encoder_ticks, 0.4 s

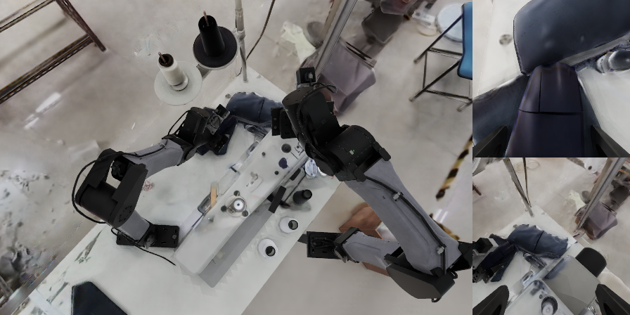R joints 41 84 93 -58 23 24, 327 -110 306, 70 10 -71, 14 -99 1, 89. L joints -26 104 47 8 7 11, 375 109 23, 53 -38 -76, -63 -77 -5, 87. Camera 48 5 890, 25 4 -97, 5 -100 -2
2513,3005,3107,1388,2314,2319,89,1749,3231,2587,2135,2124,2179,87

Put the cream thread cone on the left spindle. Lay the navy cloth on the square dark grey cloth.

2513,3005,3107,1388,2314,2319,90,1694,3208,2574,2093,2061,2071,88
